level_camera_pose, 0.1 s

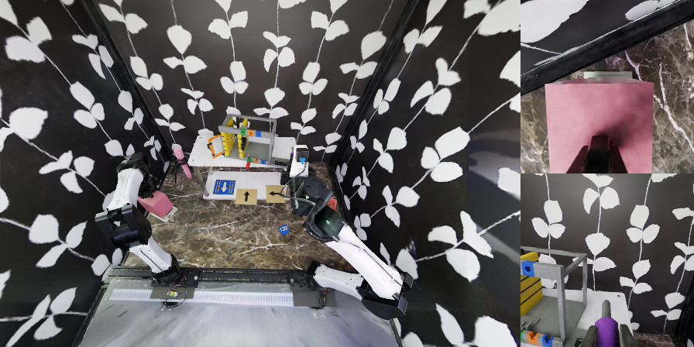R 121 402 406, 0 -9 100, 100 -5 0, 18. L -531 729 462, -32 94 10, 41 4 91, 14. Camera 908, 2 77 64, 100 -2 0
R530601352500491600600495500018 L367682365468594510541504591014

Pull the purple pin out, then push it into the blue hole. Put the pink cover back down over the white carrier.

R531598349493486599600500507000 L367683366469594514542500591000
